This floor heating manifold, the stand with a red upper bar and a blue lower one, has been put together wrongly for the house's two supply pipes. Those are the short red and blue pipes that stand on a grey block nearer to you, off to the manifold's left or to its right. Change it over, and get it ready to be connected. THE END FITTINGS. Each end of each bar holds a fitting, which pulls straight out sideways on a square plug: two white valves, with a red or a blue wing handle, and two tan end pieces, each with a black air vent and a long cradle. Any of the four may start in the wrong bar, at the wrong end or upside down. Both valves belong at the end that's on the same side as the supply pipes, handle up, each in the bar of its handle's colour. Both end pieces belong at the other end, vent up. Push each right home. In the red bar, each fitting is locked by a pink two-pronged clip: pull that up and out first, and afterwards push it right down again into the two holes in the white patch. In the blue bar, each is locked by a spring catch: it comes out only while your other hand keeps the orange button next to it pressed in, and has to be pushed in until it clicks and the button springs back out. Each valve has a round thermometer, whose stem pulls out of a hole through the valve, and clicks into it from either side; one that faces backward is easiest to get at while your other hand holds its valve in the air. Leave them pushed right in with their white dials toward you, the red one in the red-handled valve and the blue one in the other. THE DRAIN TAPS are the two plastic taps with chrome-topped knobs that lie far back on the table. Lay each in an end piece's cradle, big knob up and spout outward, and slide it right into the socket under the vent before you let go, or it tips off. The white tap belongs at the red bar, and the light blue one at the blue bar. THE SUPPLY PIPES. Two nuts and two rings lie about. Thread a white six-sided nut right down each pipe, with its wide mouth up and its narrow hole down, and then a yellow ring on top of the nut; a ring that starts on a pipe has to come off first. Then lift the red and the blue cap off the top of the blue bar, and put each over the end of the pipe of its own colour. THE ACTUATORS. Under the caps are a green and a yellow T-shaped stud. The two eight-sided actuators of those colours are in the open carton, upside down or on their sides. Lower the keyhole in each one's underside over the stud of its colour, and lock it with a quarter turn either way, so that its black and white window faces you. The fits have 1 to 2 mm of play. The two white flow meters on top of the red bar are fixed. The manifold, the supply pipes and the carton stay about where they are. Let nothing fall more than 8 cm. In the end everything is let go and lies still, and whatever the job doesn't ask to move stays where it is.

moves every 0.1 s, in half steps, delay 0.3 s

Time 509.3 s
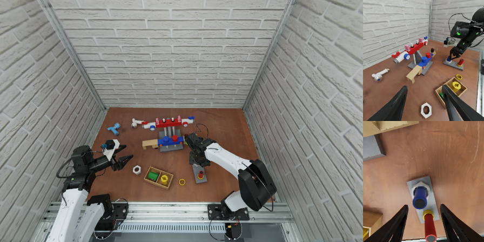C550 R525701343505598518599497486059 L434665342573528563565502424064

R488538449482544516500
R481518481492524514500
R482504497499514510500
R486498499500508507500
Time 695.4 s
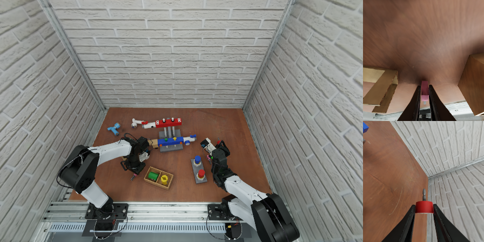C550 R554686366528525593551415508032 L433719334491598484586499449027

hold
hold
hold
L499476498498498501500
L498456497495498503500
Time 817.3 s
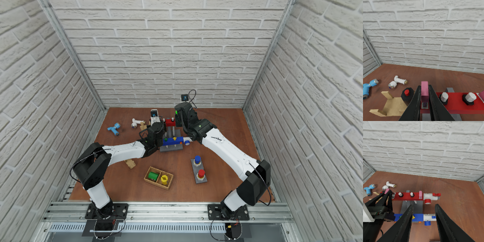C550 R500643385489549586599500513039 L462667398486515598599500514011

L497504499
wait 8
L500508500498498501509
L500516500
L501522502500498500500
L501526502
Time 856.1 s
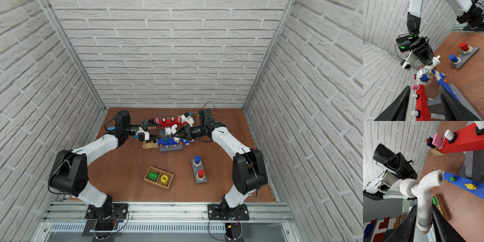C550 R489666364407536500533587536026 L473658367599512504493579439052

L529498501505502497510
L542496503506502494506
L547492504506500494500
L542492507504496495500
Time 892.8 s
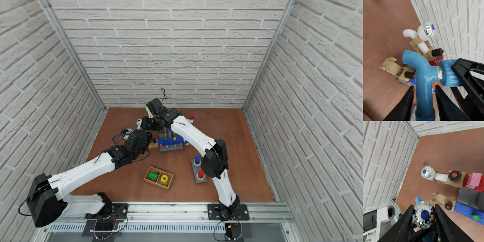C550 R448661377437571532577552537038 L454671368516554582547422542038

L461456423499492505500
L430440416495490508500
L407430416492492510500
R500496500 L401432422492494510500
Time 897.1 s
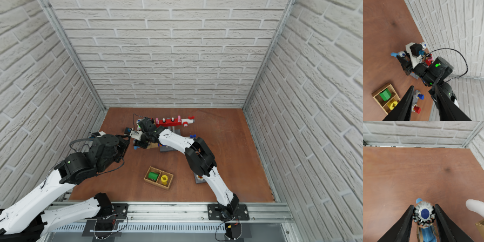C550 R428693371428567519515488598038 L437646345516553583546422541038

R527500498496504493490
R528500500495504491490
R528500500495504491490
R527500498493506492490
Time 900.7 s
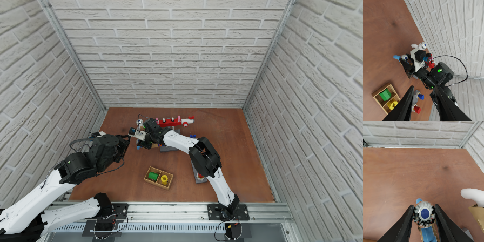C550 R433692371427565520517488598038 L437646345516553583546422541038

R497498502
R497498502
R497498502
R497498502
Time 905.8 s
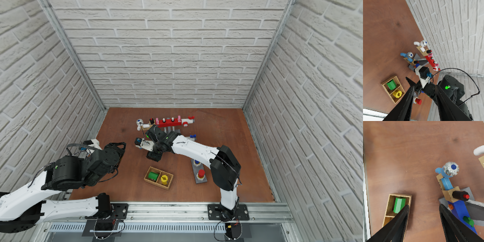C550 R458690345457589518524492597056 L436641333515553583546421542038

R518576429485516479500
R501560448489508490500
R491536473493506497500
R487524487
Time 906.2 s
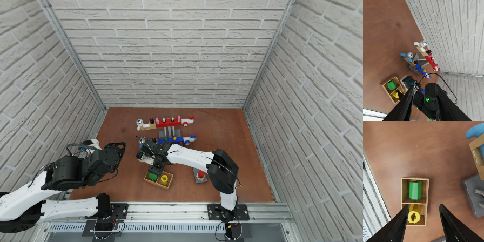C550 R464701330475596510530498595056 L436641333515553584546421541038

R484516493
R484516493
R486516492
R486518492
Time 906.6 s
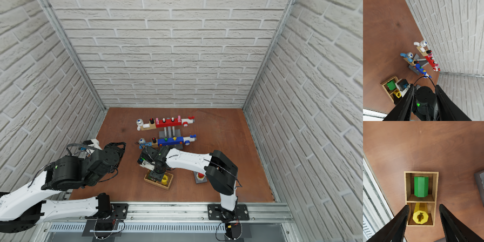C550 R465703328477597509532499595056 L436641333515553584546421541038

R488518491
R491516494
R495512496
R499506498
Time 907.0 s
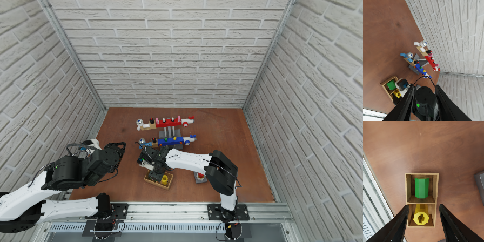C550 R464703327476597509533499594056 L436641333515553584546422541038

hold
hold
hold
hold
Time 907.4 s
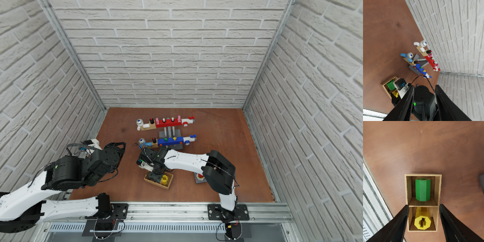C550 R463705327477597509533499594056 L436641333515553584546422541038

R497490499495500489489 L487496498499504498500
R495480499490500476489 L471490499497508499500
R493488497483500457494 L451482497496514500500
R505502490476502442500 L444476492496520500500
R499518491482502450500 L445472491501512497500
R491524496486502466500 L454474493504504495500
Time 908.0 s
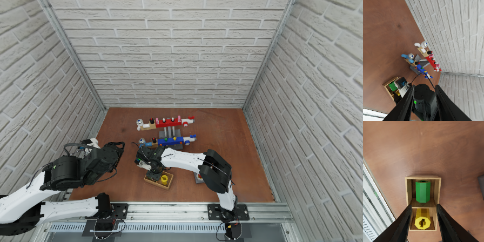C550 R459703329482598506533500594045 L432641334513555583548423543038

R502512496492502479500 L485488498
R510496497497500488500 L500496500502506499500
R517490494499500491500 L511494498502508496500
R516490495499500494500 L511492498504506495500
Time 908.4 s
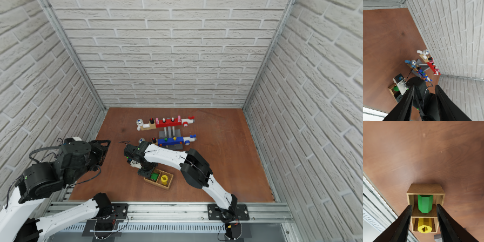C550 R453708329498600499534502594045 L420637333512554583546423544038

R512490497 L508492498503504493500
R511490498 L506492499503504493500
R509490499 L506494499503504493500
R505490501 L504494500
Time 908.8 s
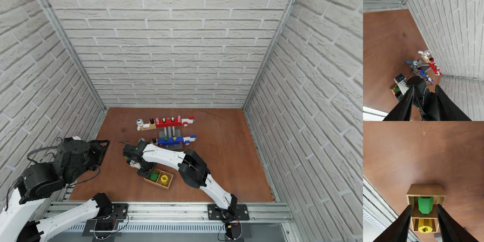C550 R454707329500600498534502594045 L420637333513554583547423543038

R501492502
R499492503
R499494503
R499494503 L500504500
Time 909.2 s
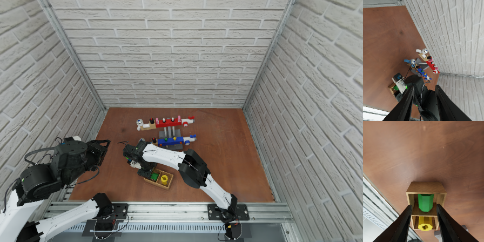C550 R455707328502600498534502594045 L421636333517552584546421540038

R498494501 L498504501
R498496501 L498504501
R498496501 L498504501
R498496501 L500504500
R498496501 L500504500
R498496501
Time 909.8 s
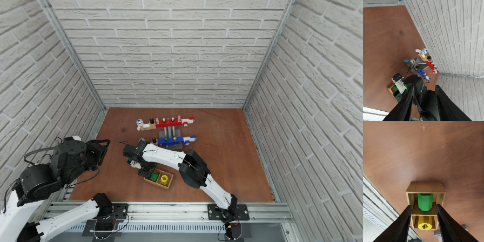C550 R455707329502600498534501594045 L421635333517552584546421540038

R498496501
R500496500
hold
R496508505502500503500
R492522507503500505500
R491532508504500507500
R492540510504500507500
R495530508502500503500
R500518504
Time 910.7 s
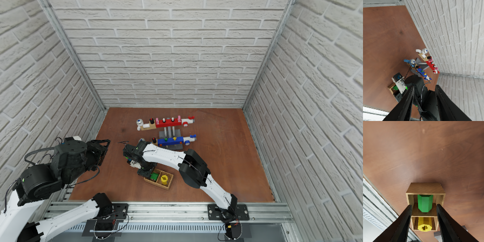C550 R454708329500600499534501594045 L421636333516553583546421541038

R501518502500500500500
R507526500
R504532500
R503538501
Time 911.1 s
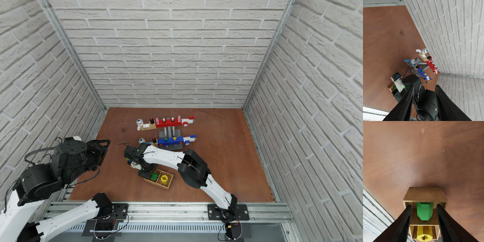C550 R454711329499600500534501594045 L421636333516553583546421541038

R504530500
R509526499498500497500
R511524498499500494500
R509520499
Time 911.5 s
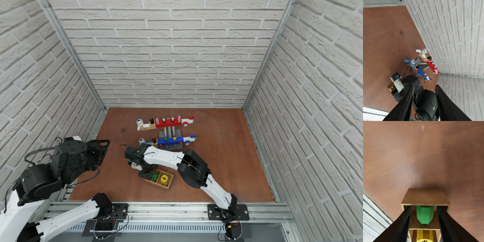C550 R453713329498600500534501594045 L421636333516552584546421541038

R509518499
R509518499
R509518499
R509518499
R506516499
R503514498
R502512499
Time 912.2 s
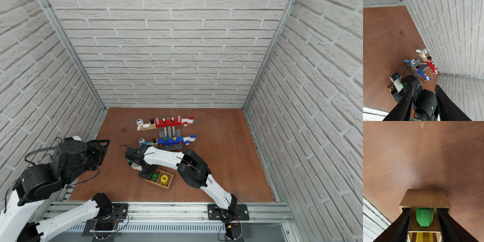C550 R454714329499600500534500594045 L421636333516552584546421541038

R500510500
R500508500
R500508500
R500508500
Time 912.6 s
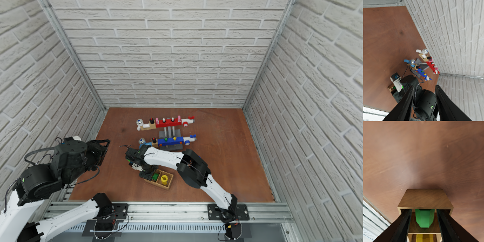C550 R455715329500600500534500594045 L421636333516553584546421541038

R500508500
R500506500
hold
hold
hold
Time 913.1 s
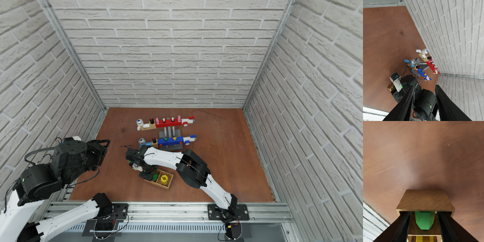C550 R455716329501600499534500594045 L421636333516553584546421541038

hold
R500498500498500501460
R500498500500500500460
R499498498498500501465
R499498498498500501465
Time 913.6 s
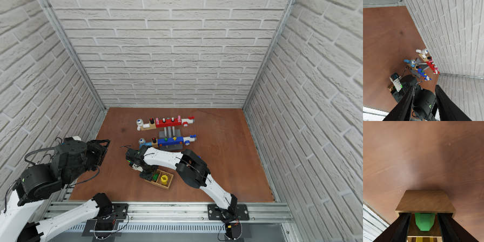C550 R455716329501600499534500594036 L421636333516553584546421541038

R500498500498500501465
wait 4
R501486497
R505472497499500498490
R507458496
R509446495498500497490
R509440495
R509438495
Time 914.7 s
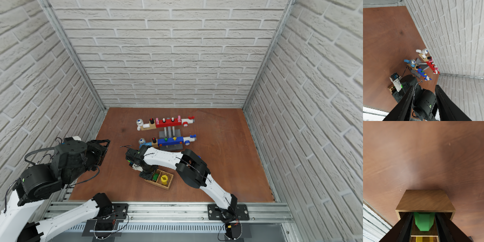C550 R455715329501600499533500594036 L421636333516553584546421541038

R503442498500500500490
R498446501502500503490
R500460500
R502472499
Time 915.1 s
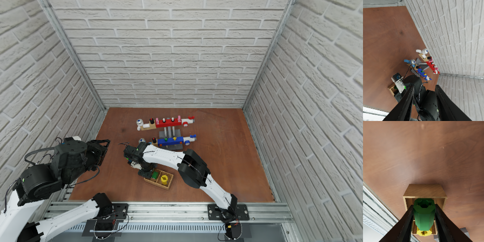C550 R455708329501600499533500594036 L421636333516553584546421541038

R503478498
R503480501
R501480502
R501480502
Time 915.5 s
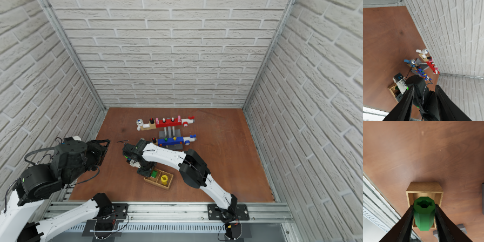C550 R455705329501600499533500594036 L421636333516553584546421541038

R498480501
R498482501
R498484501
R500488500
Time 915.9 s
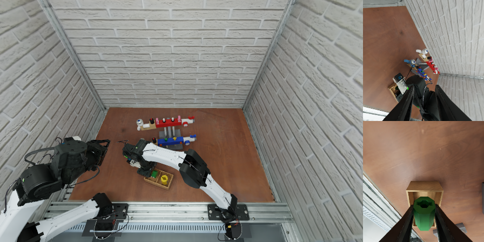C550 R455705329502600499533500594036 L421636333516553584546421541038

R500488500
R500488500
R500492500
hold
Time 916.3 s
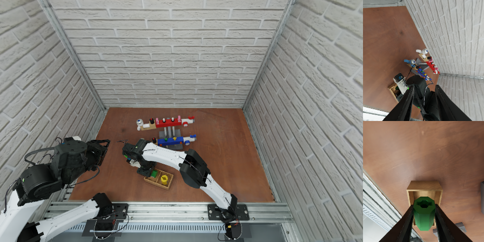C550 R455704329501600499533500594036 L421636333516553584546421541038

hold
R500504500
R500504500
R500504500
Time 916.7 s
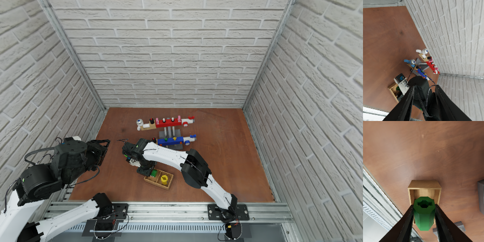C550 R455702329500600500533500594036 L421636333516553584546421541038

R500504500
R500504500
R500504500
R500504500
R500504500
R498492501490512506490 L508500502504512514521
R495482503481524514490 L516500504508524525521
R494458506462548526490 L534502505518546550512
R496436512448568534490 L547500509526566566500
R507420519442584535490 L558496507532578576500
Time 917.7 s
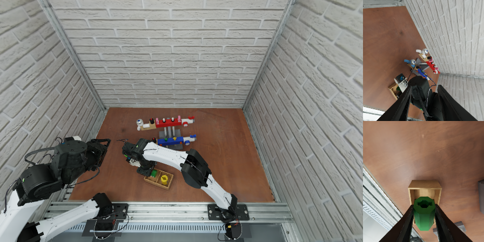C550 R454702329499600497536503593036 L422636333516553583551423539058

R513412518439590535490 L560490506536584579500
R524422513438588528490 L563492504538586578500
R530438515435586523490 L567494502538586578500
R528452518438578521490 L568498501538586578500
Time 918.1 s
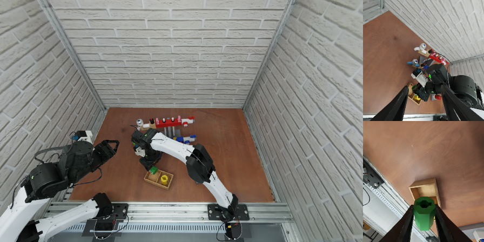C550 R457694335479596479565529570036 L428639334524553582583445512059

R525458522444572520490 L568500501538586575500
R520460521452560517490 L568504504538584575500
R516460518458552519490 L567506502540584574500
R520452525452558522490 L568506501541584571500
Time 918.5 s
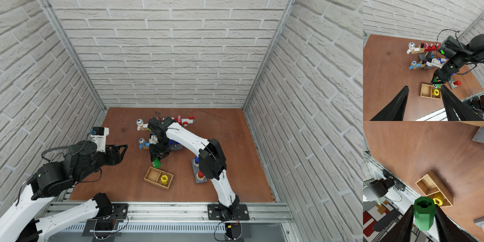C550 R465686340460586467583549526036 L435641334535553578594482471059

R529446529443566523490 L568506501541586571500
R532440537440568525490 L566506500541586568500
R527440537443566525490 L566506500541586568500
R521458527459548520490 L564504498542588566500
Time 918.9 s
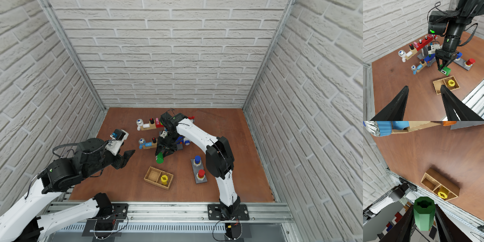C550 R470681345445576465583555488036 L443644335541557571575523438059

R519476516473532514490 L564502498544588565500
R507484508485516509490 L563496499544590562500
R498490501491508508490 L563490499545590559500
R495492499495502508490 L561486500545590555500
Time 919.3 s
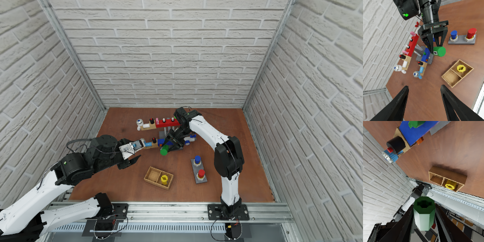C550 R477675352431565469571553454036 L451650335544565562532554422059

R493492497496500509490 L558490500544590553500
R493492497498500508490 L556492499541588552500
R493492497498500508490 L555490497540586551500
R496494498498500508490 L553494498535580547500
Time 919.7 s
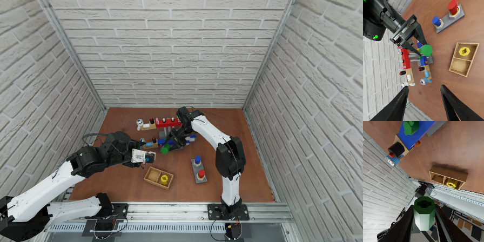C550 R477675352430565469570552450036 L458655337544572554478567429059

R497496499 L546500498532576546500
R500496500 L547512509526558531500
L555520518521546520500
L550526521509524504500
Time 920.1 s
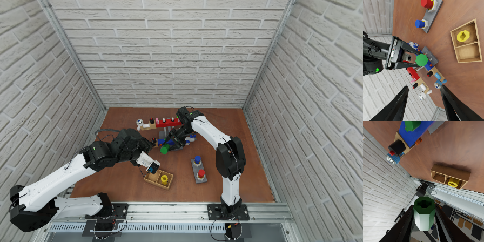C550 R477674352428562468568553450036 L465657338543575549437565457059

L546532521501510495500
L533520513498504492500
L526502505498504489500
L522490501500504488500
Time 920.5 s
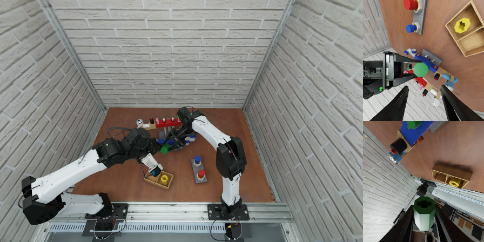C550 R477674352427561469567554450036 L470663341542578547425559470059

L518488499498504489500
L516492495498504489500
L514492496498504492500
L511492495498504492500
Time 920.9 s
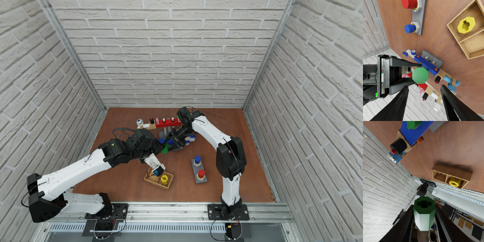C550 R477674352427561469567554450036 L472664342542577548425559470059

L508494498499502494500
L505496497
hold
hold
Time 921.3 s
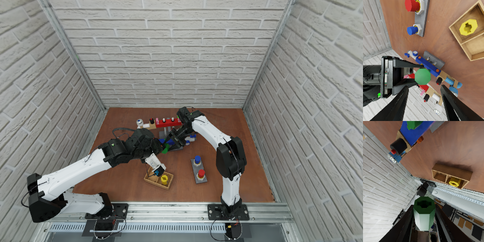C550 R477674352427561469567554450036 L474664341545576546426561471059

hold
hold
L507508508
L517516516501498497500
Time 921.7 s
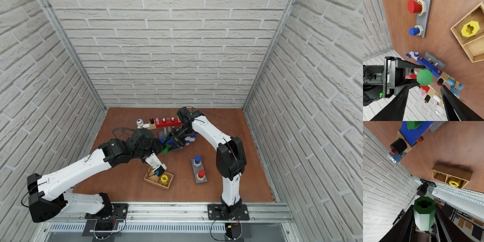C550 R477674352427561469567554450036 L474663341546576546427562471059

L525524522
L529532529
L528534527
L523532526
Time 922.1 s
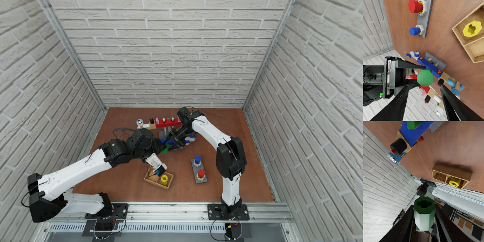C550 R477674352427561469567554450036 L475664342547575547428563471059

L510524517
L501518509498498504500
L499514505
L499510505
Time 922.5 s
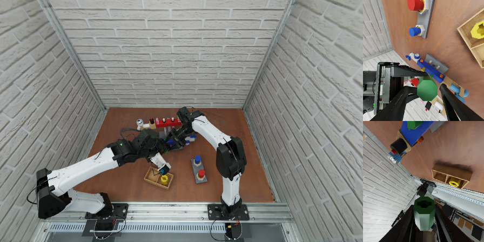C550 R477674352427561469567554450036 L479669345547575546428563471059

L499510505
L499508505
L499508505
L499508505
L499506505
L498502504
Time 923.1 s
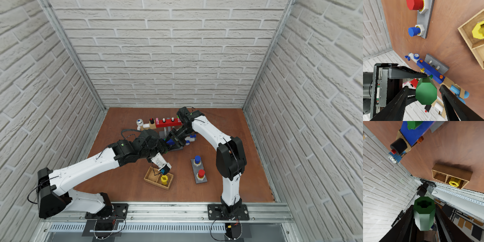C550 R477674352427561469567555450036 L479670345547575546428563471059

L498496504
L498494504
L499494503
hold
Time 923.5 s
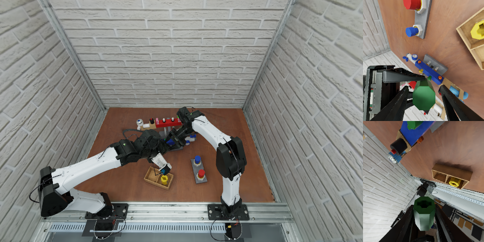C550 R477674352427561469567555450036 L479672345545577545427561470059

hold
hold
L500500500502500499460
L500500500502500499460
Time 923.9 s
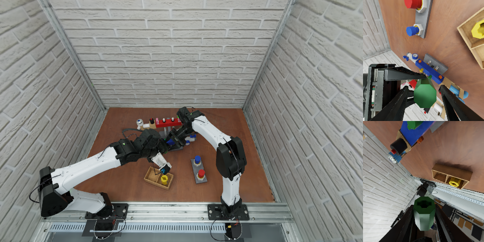C550 R477674352427561469567554450036 L479671346545577546427561469059

L500500500502500499460
L500500500502500499465
L500500500502500499465
L500500500502500499465
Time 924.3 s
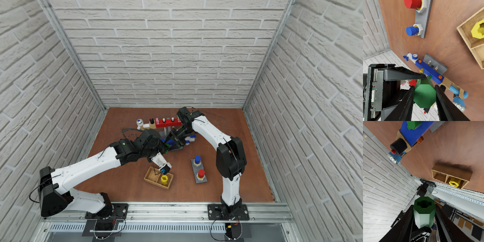C550 R477674352427561469567554450036 L479671346545577546427561469035

hold
hold
hold
hold
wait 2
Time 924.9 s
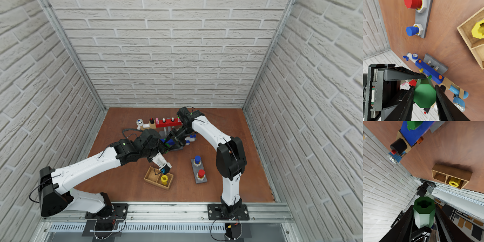C550 R477674352427561469567554450036 L479671346545576546427561470035

hold
R497498499500500500515
R497498499500500500515
R497498499500500500514
